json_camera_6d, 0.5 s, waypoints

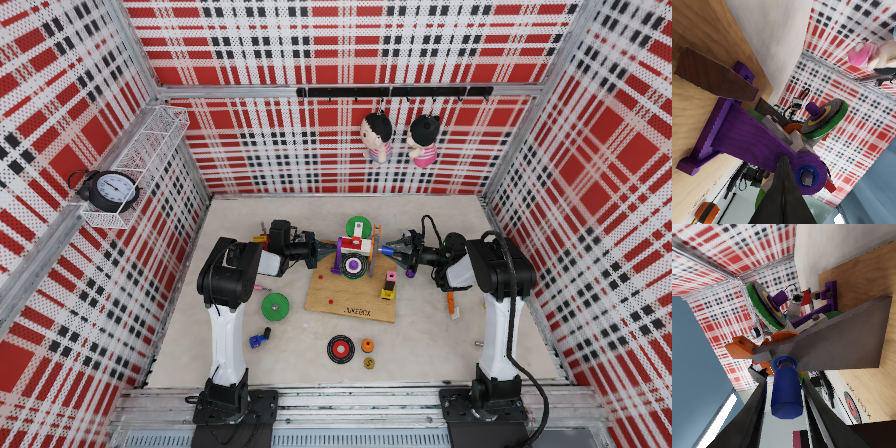R 164 81 913, -99 -14 10, -6 83 56, 38. L -8 78 952, 95 -5 29, 7 -91 -41, 0. Camera 880, 0 -64 -77
{"right": {"position": [0.164, 0.081, 0.913], "rotation": [0.162, -0.543, 0.824, -0.057, 0.829, 0.557], "gripper": 0.038}, "left": {"position": [-0.008, 0.078, 0.952], "rotation": [-0.289, -0.409, 0.866, 0.073, -0.911, -0.406], "gripper": 0.000}}

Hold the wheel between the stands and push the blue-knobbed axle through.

{"right": {"position": [0.164, 0.082, 0.913], "rotation": [0.162, -0.541, 0.826, -0.057, 0.830, 0.555], "gripper": 0.031}, "left": {"position": [-0.008, 0.078, 0.952], "rotation": [-0.289, -0.409, 0.866, 0.073, -0.911, -0.406], "gripper": 0.000}}
